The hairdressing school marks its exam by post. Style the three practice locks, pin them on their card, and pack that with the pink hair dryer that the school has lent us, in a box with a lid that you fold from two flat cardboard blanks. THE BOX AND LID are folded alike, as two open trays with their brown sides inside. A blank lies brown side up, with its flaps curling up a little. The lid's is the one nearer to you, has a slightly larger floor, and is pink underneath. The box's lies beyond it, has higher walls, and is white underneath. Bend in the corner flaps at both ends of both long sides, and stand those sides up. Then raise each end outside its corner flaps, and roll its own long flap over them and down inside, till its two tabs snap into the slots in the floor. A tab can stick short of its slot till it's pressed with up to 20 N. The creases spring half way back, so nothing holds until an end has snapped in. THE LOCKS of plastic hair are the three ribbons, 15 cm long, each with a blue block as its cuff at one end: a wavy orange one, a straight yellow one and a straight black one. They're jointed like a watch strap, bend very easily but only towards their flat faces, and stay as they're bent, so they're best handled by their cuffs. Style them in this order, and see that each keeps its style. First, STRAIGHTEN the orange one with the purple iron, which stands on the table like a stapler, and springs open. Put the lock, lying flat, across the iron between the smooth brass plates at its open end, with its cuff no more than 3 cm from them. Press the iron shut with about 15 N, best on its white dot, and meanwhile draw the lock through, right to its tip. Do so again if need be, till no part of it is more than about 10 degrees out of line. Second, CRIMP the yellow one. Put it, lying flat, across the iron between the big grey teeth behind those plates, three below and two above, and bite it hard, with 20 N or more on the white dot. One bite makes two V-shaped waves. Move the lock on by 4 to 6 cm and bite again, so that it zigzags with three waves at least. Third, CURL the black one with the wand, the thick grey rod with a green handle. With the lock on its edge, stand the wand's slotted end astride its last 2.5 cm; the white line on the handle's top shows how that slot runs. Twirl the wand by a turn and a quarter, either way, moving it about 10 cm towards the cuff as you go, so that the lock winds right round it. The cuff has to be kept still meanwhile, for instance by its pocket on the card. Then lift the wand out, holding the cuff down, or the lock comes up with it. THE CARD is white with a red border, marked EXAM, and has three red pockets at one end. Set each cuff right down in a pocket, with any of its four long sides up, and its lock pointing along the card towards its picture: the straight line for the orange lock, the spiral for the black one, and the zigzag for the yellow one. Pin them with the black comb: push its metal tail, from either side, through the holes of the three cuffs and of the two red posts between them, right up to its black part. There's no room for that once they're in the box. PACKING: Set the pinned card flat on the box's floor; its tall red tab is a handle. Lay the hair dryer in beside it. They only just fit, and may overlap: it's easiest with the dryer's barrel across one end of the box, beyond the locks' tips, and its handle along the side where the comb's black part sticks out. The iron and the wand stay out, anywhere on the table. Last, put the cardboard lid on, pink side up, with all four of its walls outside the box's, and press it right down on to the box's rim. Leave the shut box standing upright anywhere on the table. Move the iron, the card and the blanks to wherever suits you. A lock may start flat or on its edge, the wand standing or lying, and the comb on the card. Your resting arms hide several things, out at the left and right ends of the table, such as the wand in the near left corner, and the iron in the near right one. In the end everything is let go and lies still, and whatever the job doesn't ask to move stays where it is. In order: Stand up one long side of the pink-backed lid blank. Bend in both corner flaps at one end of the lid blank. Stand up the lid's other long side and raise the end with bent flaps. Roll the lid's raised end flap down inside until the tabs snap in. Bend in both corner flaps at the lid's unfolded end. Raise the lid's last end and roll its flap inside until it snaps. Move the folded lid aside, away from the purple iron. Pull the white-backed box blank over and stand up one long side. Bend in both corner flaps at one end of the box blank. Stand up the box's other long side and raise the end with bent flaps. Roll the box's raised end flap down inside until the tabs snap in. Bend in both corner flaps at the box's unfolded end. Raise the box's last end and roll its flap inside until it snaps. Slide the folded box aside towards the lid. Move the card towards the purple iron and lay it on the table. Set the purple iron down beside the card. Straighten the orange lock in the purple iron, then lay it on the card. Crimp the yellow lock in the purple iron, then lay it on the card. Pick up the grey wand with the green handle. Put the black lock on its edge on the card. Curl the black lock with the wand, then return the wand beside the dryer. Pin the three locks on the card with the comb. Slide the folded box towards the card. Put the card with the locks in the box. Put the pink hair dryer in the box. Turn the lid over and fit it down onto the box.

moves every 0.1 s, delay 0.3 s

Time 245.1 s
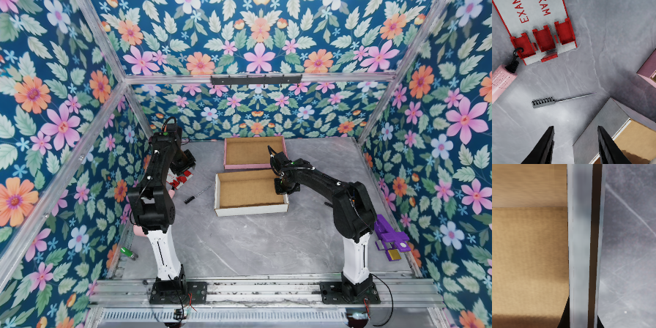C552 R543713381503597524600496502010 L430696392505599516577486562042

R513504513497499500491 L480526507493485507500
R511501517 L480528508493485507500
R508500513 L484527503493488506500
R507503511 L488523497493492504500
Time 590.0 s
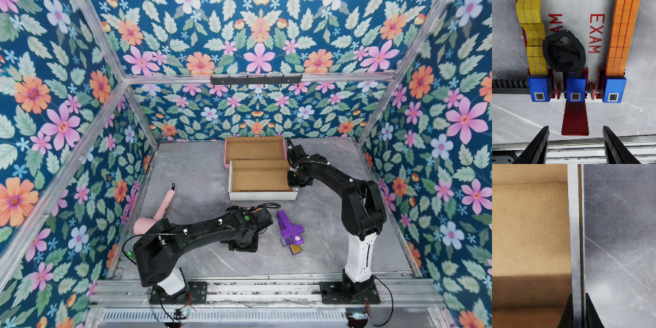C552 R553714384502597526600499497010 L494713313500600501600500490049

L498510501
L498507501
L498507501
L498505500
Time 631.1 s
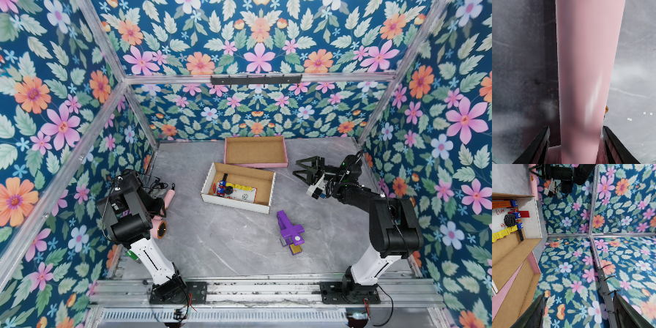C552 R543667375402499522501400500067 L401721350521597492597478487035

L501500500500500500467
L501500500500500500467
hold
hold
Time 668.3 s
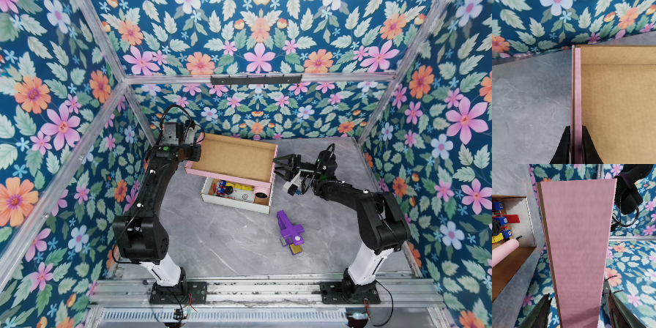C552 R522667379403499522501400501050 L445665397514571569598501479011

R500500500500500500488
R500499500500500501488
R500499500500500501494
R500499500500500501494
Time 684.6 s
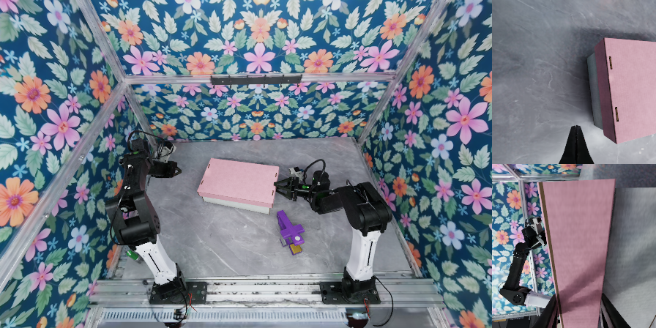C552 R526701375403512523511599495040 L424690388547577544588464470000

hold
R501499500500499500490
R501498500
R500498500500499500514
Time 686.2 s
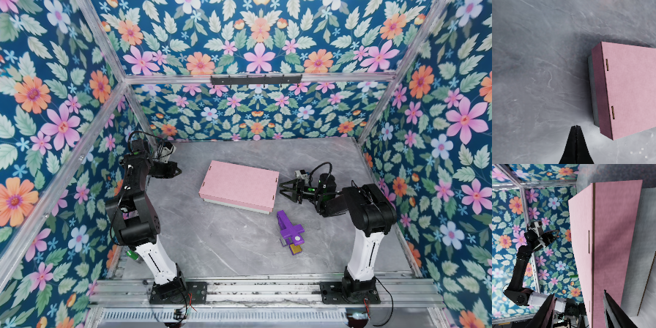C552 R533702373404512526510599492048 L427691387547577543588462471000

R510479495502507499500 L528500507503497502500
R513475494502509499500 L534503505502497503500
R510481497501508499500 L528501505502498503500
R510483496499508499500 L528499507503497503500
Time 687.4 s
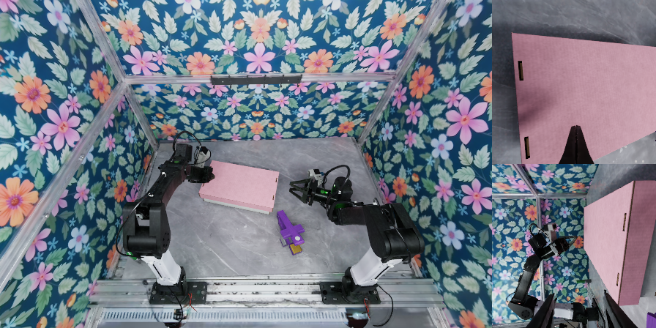C552 R541688365408510539509599495048 L462695384549577540587460469000

R504501500496505499500 L517499508504495502500
R503506501495504499500 L515499508504495502500
R502504502496504499500 L515500507504497502500
R502503502497504499500 L513499508504497502500
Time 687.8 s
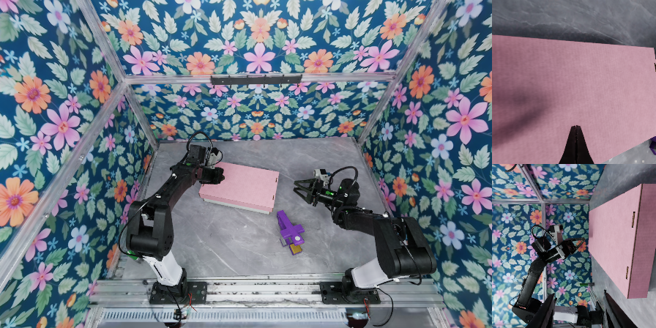C552 R544683364410510543509600495048 L473695383549577540587461469000

R502502502498504499500 L509499508504497502500
R501501502498504499500 L508500508503497502500
R501501502498504499500 L507501508503497502500
R501501502498504499500 L507501508503497503500
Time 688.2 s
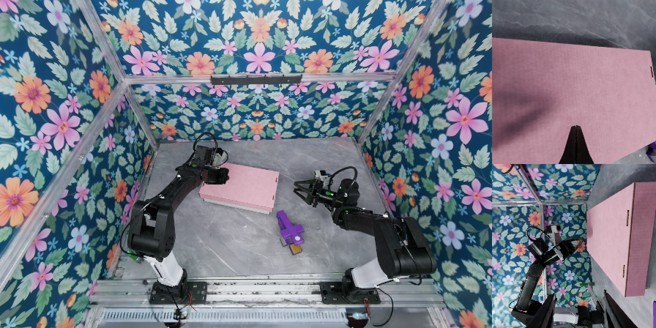C552 R544683364410511543509599494048 L478695383549577541587461469000

R501501501498503500500 L508501508503498503500
R501501501498503500500 L506502508503498502500
R501500501499503499500 L503501509503498502500
R501500502499503499500 L500501510503498502500
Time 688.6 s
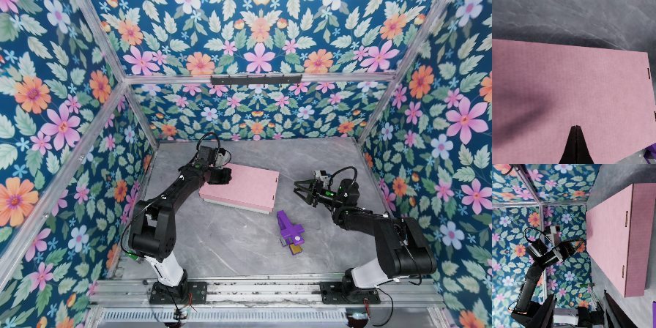C552 R544683364411511544509599493048 L480695382549577541587461470000

R501500502499503499500 L500502510503498502500
R501500502499503499500 L500502510503498502500
R501500502499503499500 L500502510503498502500
R501500502499503499500 L500502509503498502500
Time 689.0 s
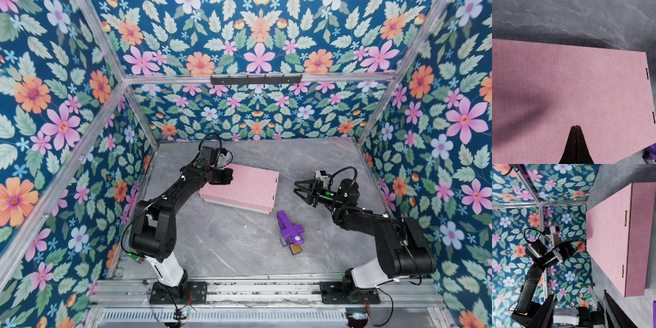C552 R544683364411511544509599493048 L481695382549577541587461470000

R501499501500503499500 L500502509503498503500
L500502509503499503500
L500502509503499502500
L500502509503499502500
L500502509503499502500
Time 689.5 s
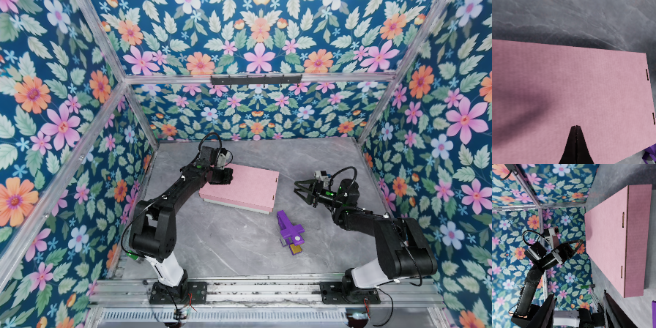C552 R544683364412512546509599492048 L481695382548577542587461470000

L500502509503499502500
L500502509503499502500
L500502509503499502500
L500502508503499502500
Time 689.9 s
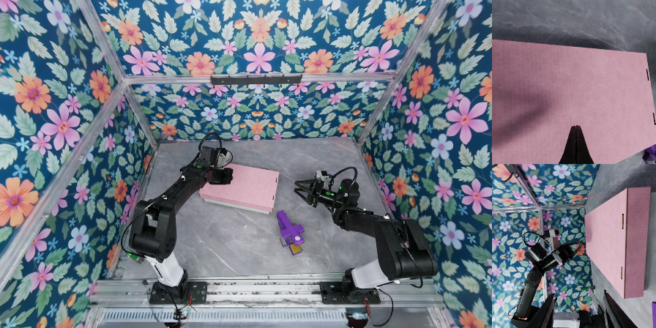C552 R545684364412512546509599491048 L481695382548577542587461470000

L500503506
L501503504
L501503502
L501504501
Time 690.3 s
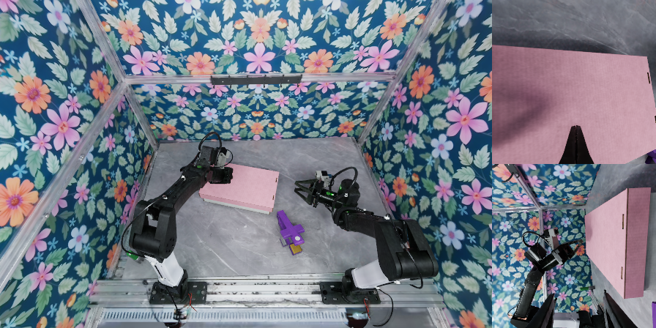C552 R545683364412512547509599492048 L480694384547576544588463470000

L501504501
L501504501
L507509500
L514514498
L519519497
L520523495
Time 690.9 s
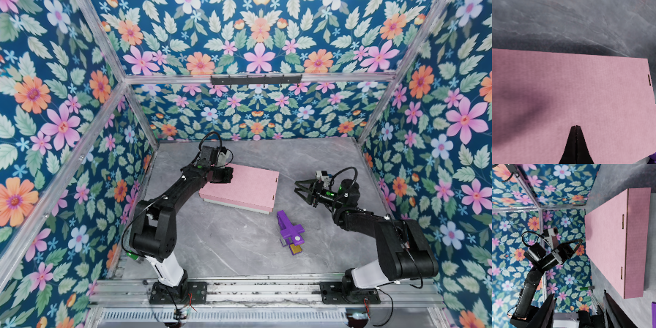C552 R545683364412512547509599492048 L481694384547576545588463470000

L516523497
L512520499
L507516501
L502514502
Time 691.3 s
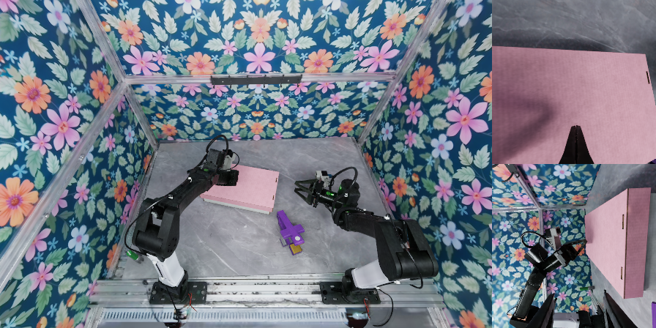C552 R545683364412512547509599492048 L488699382548576544587464468000

L500513501
L499514501
L497520496495498502500
L495526492493498503500
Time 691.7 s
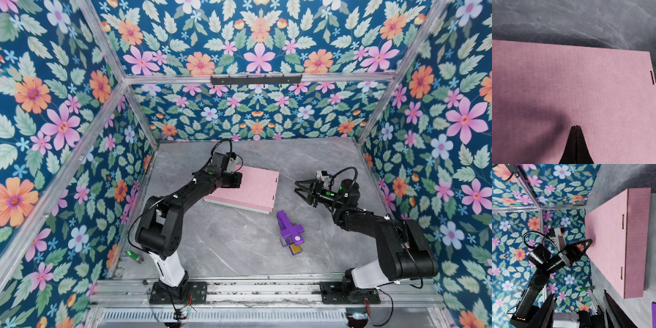C552 R545683364412512547509599492048 L489701383547576545588464468000

L493531488490498504500
L492534485489498505500
L492533485489499505500
L492533485489499505500
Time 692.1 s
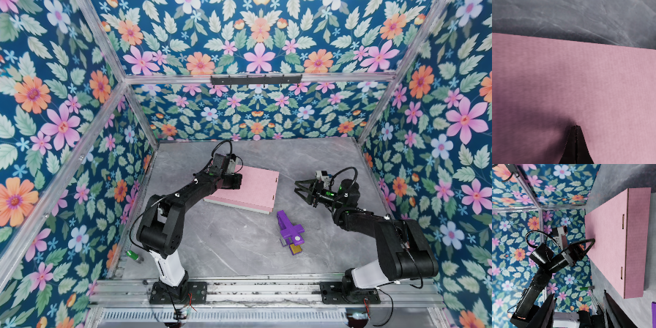C552 R545683364412512546509599492048 L489704383547576544588464469000

L493532485489499505500
L493533485489499505500
L495525488491499504500
L497517492494500502500
L499510496497500501500
L501503499499500500500
L499491498499500500514
L498478498499500500505
L487468486499500501509
L475460475500499501505
L468459466501500500521
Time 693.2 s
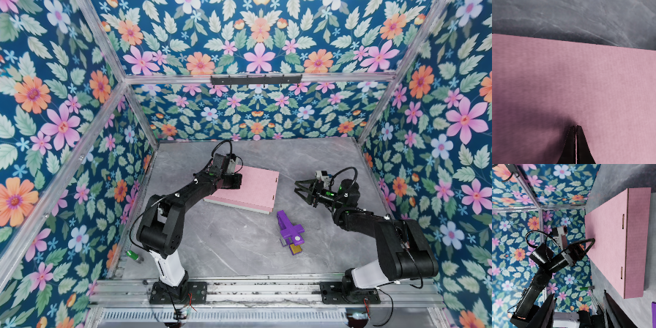C552 R545683364412512546509599492048 L489703383547577544588463470007

L465465463500500500515
L469480464497502501508
L479494470495503502500
L483497473495503501515
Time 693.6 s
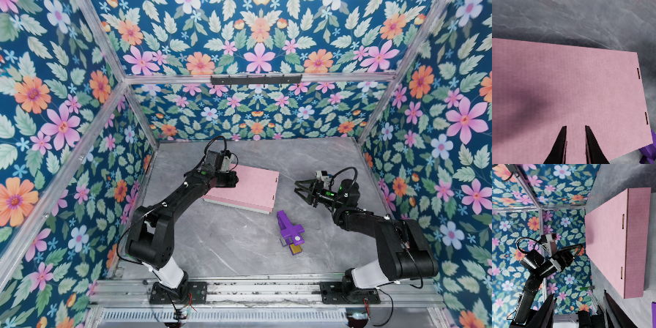C552 R545683364412512546509599492048 L482689377547574548588464470025

L485496475496503501515
L485493476497503500508
L488491479499503500500
L490493481498503500500
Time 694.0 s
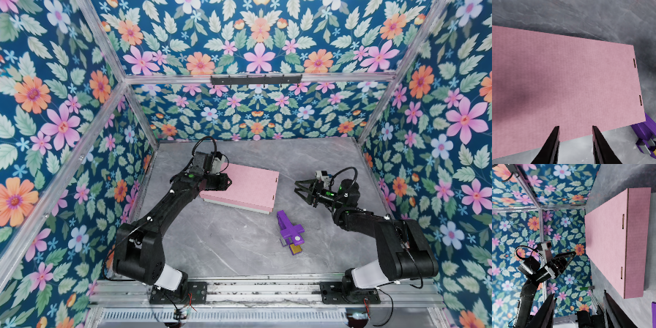C552 R545683364412512546509599492048 L475686370546576546589464471039

L492496482498503500500
L492498484498502500500
L493497485
L493496485
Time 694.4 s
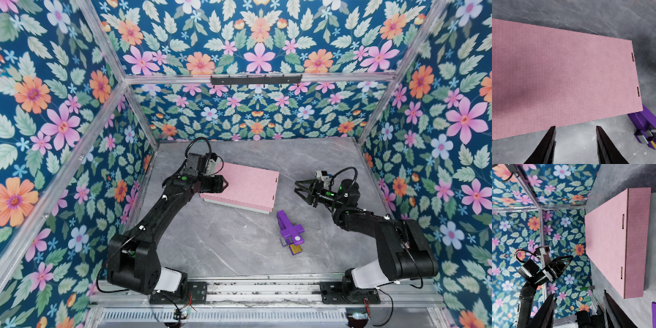C552 R545683364412512546509599492048 L472684367546576546589464471039

L493496486
L495497488
L497499490
L499500491
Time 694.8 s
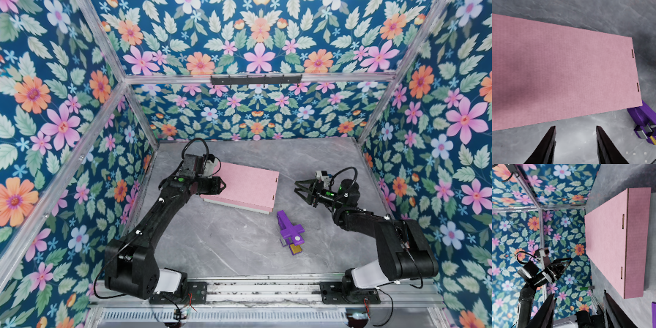C552 R545683364412512546509599492048 L471682365546576546589464471039

L499500492
L499500492
L499500492
L499500492
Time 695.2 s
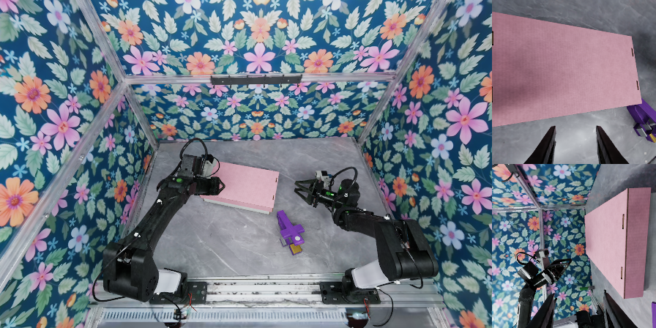C552 R545683364412512546509599492048 L470682364546577545589464471039

L499500492
L499499493
L499499493
L499499494
L499499495
L499499495
L499500496
L499500496
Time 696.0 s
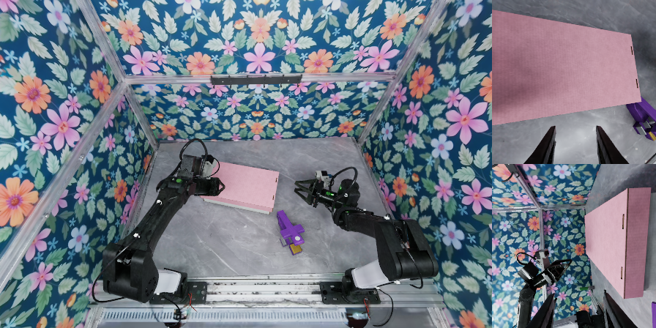C552 R545683364412512546509599492048 L470682363546577545588464470039

L499501497
L499500497
L500500497
L500500497
L500500497
L500499498
L500499498
L500499498
L500499498
L500499498
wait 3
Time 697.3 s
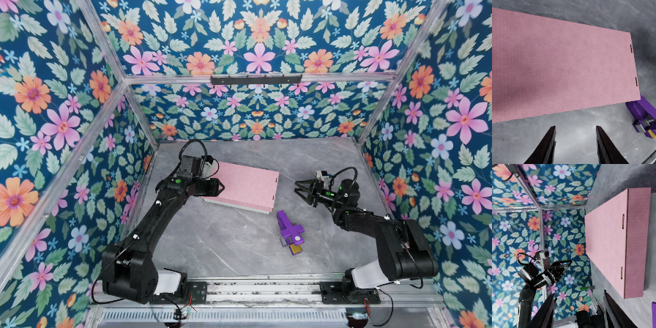C552 R545683364412512546509599492048 L470682363547577544588464470039

hold
hold
hold
hold
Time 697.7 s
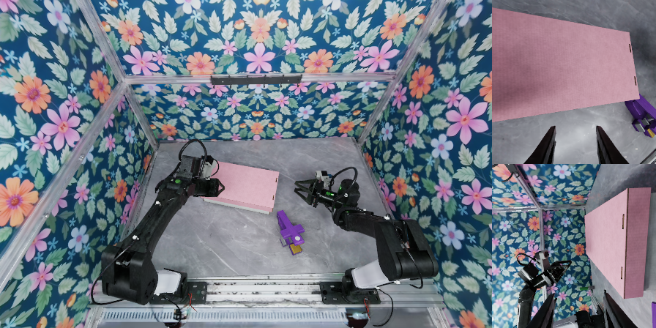C552 R545683364412512546509599492048 L470682362547577544588464470039

hold
hold
hold
hold
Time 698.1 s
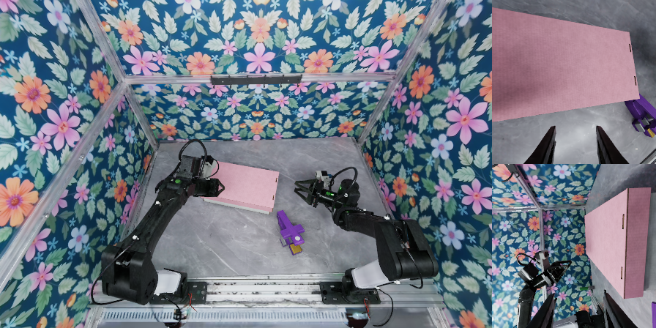C552 R545683364412512546509599492048 L470682362547577544588464470039

hold
hold
hold
hold
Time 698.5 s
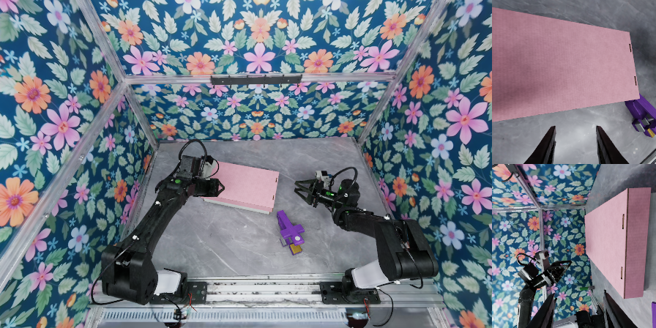C552 R545683364412512546509599492048 L470682362547577544588464470039

done
